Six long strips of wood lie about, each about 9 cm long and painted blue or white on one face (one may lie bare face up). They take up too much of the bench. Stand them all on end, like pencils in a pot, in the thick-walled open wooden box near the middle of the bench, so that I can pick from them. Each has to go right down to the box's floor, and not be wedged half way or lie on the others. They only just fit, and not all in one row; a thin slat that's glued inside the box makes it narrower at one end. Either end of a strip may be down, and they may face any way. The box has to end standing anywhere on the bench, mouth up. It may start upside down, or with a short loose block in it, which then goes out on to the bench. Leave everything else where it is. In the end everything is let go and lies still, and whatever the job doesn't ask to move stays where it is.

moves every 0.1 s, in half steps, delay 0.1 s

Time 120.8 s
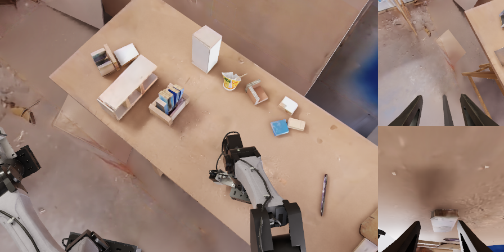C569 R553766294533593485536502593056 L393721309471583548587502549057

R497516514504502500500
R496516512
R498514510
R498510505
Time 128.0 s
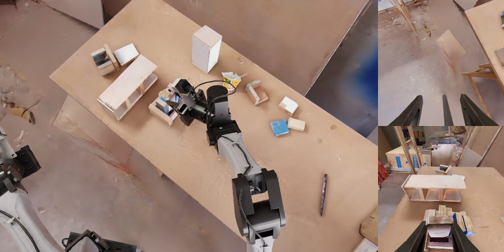C569 R489735364423534555559502581037 L393721309471583548587502549057

hold
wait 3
R500514500497500499490
R500526500495500498490
R500538500493500499490
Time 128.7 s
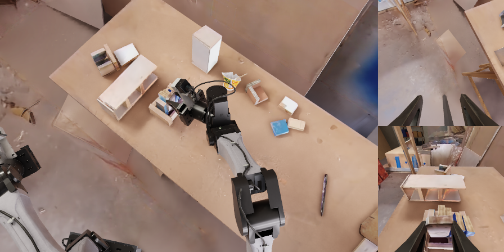C569 R489736365424534555559503581037 L393721309471583548587502549057

R501542497490500498490
R501530497493500499490
R501514497
R501518497500500500490
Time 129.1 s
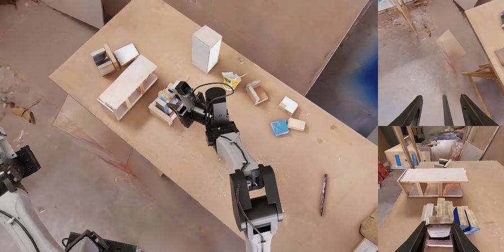C569 R489741365424536554559505580037 L393721309471583548587502549057

R501530497503500501490
R500538496
R503544492
R505544487
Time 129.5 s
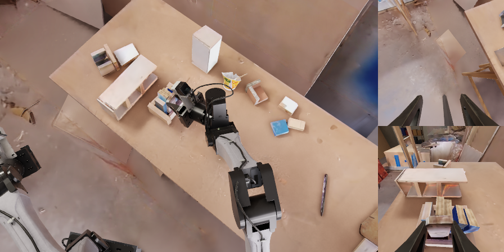C569 R488743366424534555559503580037 L393721309471583548587502549057

R506542484
R506534484
R505528485
R505524487
